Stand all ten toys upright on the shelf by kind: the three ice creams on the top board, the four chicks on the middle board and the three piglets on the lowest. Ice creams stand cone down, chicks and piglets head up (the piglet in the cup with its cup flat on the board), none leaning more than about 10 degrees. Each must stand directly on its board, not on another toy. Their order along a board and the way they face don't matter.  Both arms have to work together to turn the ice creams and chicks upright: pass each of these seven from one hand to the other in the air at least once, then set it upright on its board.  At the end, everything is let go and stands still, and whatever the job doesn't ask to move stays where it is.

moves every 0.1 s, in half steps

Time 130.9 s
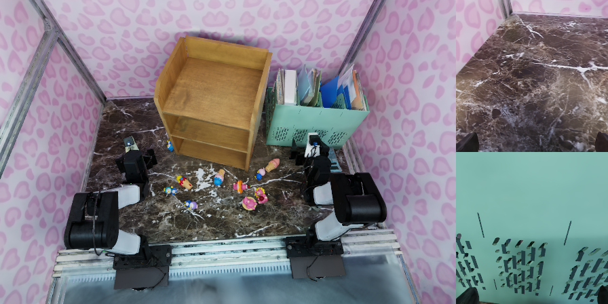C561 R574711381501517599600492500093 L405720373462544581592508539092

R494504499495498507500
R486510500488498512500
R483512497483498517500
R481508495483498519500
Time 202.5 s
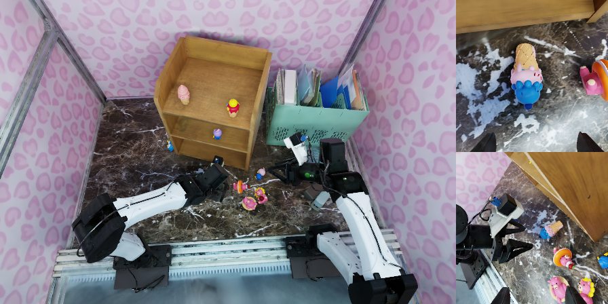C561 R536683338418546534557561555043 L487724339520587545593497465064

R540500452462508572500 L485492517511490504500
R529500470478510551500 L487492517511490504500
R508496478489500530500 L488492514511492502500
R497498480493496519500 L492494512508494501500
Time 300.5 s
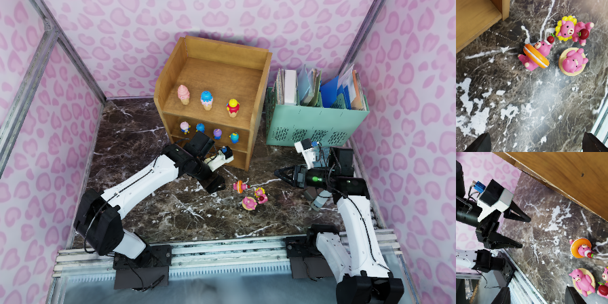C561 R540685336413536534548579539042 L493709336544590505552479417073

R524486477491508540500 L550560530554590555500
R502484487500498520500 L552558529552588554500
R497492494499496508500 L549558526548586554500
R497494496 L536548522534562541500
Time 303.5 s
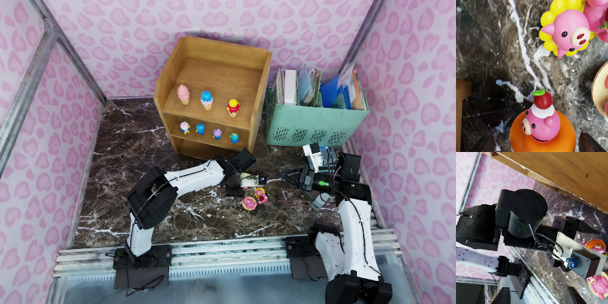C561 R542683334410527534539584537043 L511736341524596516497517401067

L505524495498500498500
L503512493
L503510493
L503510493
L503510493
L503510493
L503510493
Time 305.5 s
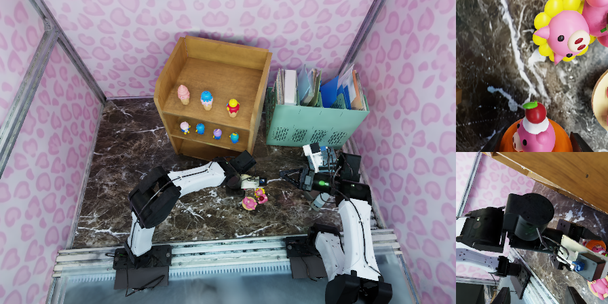C561 R542683334410527534539584537043 L512738340524596515497516401052

L494482499500498502490
L487466496501498504490
L485444495505494503490
L487422494508492501490
L498400514526484487490
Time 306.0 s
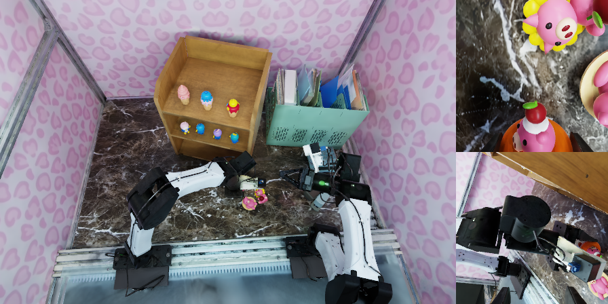C561 R542683334410527534539584537043 L510735338522597514499515401052

L515384538542476472490
L512396547554466460490
L507416550559458455490
L500430547560452449490
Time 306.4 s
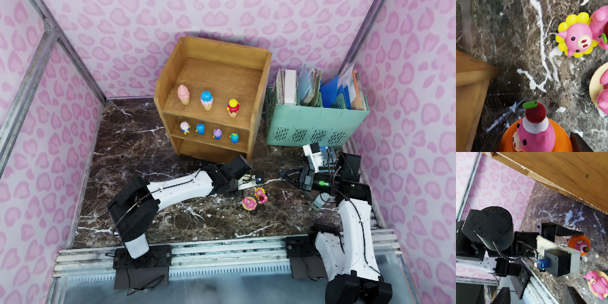C561 R542683334410527534539584537043 L509727340531588535514532406052

L503426550561448441490
L505412554562442428490
L506396558563440420490
L501400555562438412490
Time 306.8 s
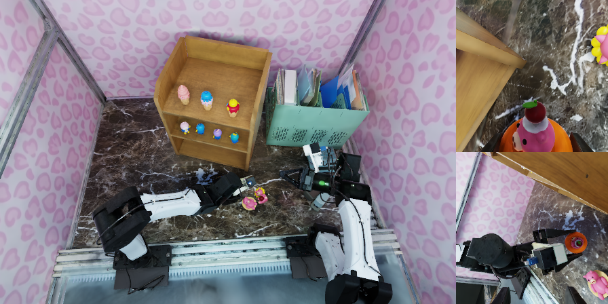C561 R542683334410527534539584537043 L506727342538570561542545421052

L495408552559436406490
L486410547553436399490
L483406544550436394490
L478410538544440395490
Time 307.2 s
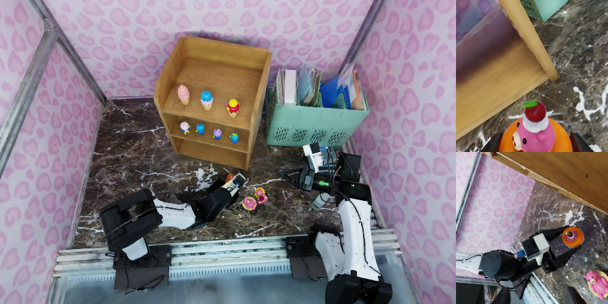C561 R542683334410527534539584537043 L503725344539542582575537445052

L473414533540442395490
L477418528535448400490
L478424526532452405490
L482442524524464431490
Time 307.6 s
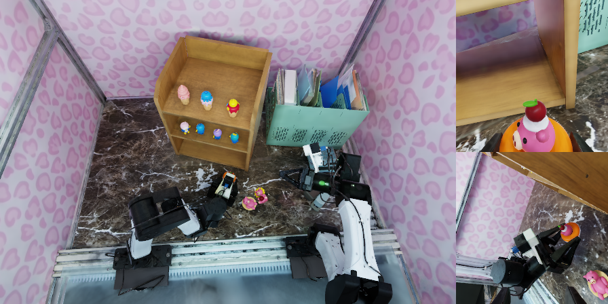C561 R542683334410527534539584537043 L500723347532519593593512466052

L483458521517474456490
L489460518513482471490
L493460516510488478490
L494464513509490482490
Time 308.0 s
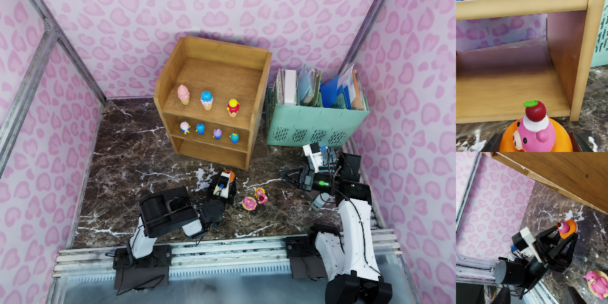C561 R542683334410527534539584537043 L499722348529513595596504471052

L494468513508490486490
L496472513506490489490
L494472513506490489490
L496476511506492491490
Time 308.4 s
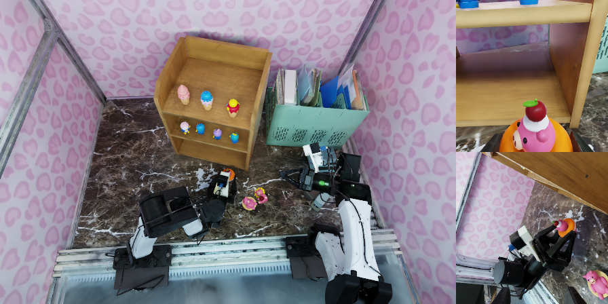C561 R542683334410527534539584537043 L499720348527510596596501473052

L497482507505496493490
L498488502
L500494502
hold
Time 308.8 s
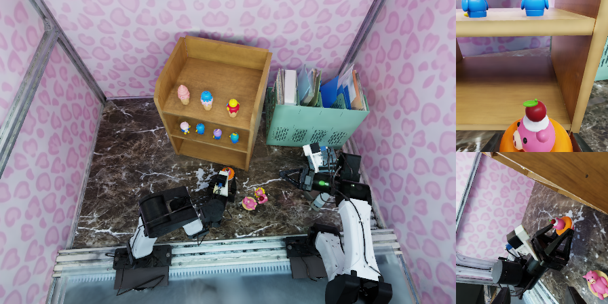C561 R542683334410527534539584537043 L499718349526508596597498474052

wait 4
L509508517499504506490
L518514535499506508490
L523526561498506511490
L529544572496508513490
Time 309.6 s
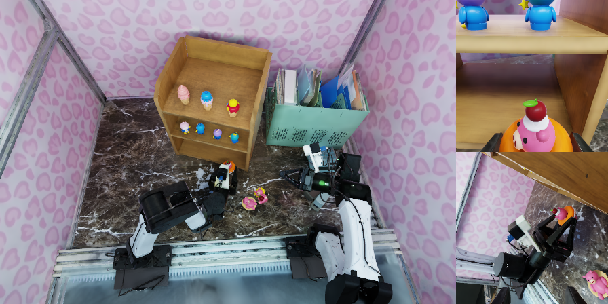C561 R542683334410527534539584537043 L500716357524505597597497477052

L530556576495508515490
L530556578494510513490
L528544568497508505490
L525532559501508496490
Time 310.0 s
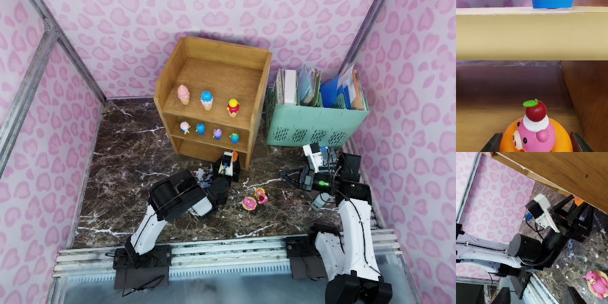C561 R542683334410527534539584537043 L502721371522505597597498478052

L522534531501506496490
L518540511500506498490
L511540496
L508538490498504500490
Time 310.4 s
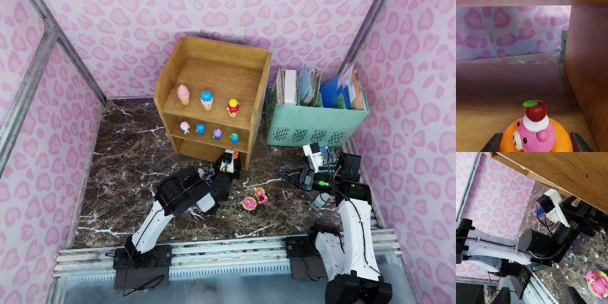C561 R542683334410527534539584537043 L503725375522505597598498478052

L506530489496504503490
L506524491496504503490
L508518490496504503490
L508518490496504503490
L508518490496504503490
L508518490496504503490
L508518490496504503490
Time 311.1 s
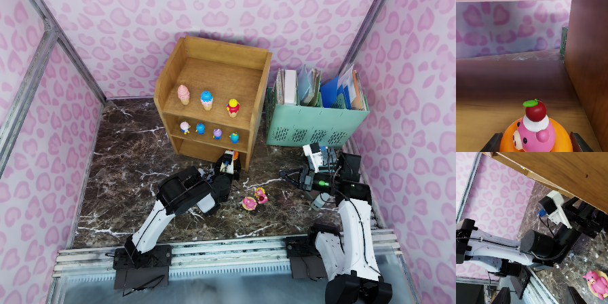C561 R542683334410527534539584537043 L503727374522506597597498478052

L506518491
L503516493
L502512498
L500506498
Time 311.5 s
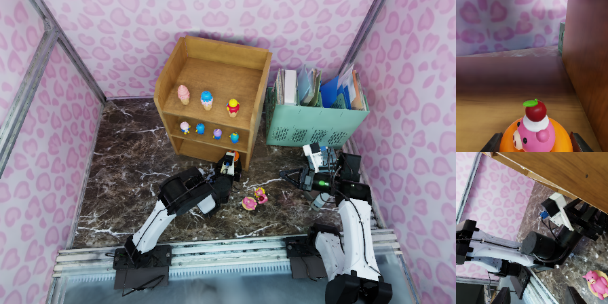C561 R542683334410527534539584537043 L504729373523507597597499477052

hold
hold
hold
L500502500498502500515
L500502500498500500515
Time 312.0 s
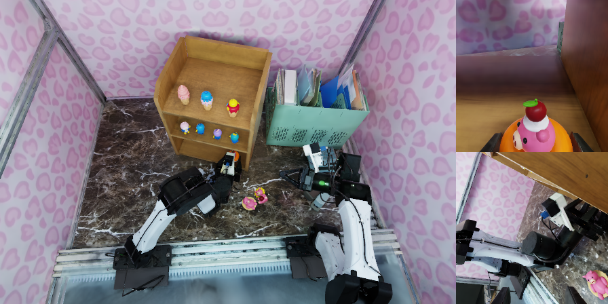C561 R542683334410527534539584537043 L504729373524507597597499476058

L498502500500500500514
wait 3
L496500499
L495498495
L494488491502498498500
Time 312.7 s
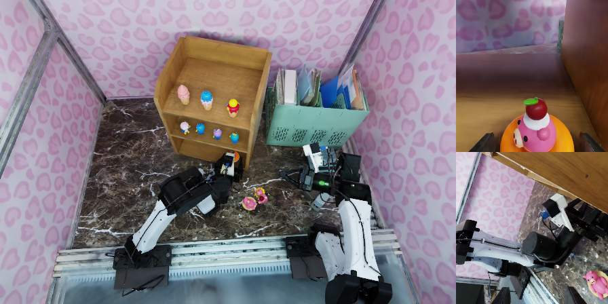C561 R542683334410527534539584537043 L504730373524508597597499476065

L496478489505496493500
L494468475506496491500
L492462465506494487500
L480454445506492487500
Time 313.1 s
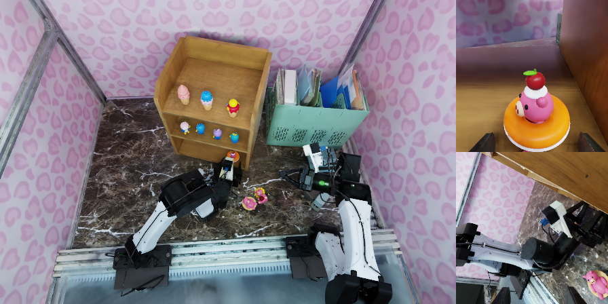C561 R542683334410527534539584537043 L502732368524510596597501475065

L476438435505490485500
L479432414504496487500
L483438402498502490500
L503458388490524490510
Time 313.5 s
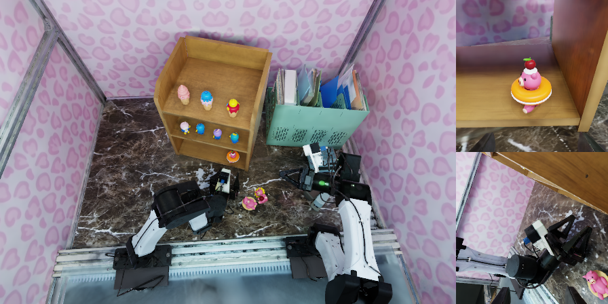C561 R542683334410527534539584537043 L500726352528512595596499471068

L522480380484542489510
L532500381476552490512
L539514377470558493507
L541514373478560504509
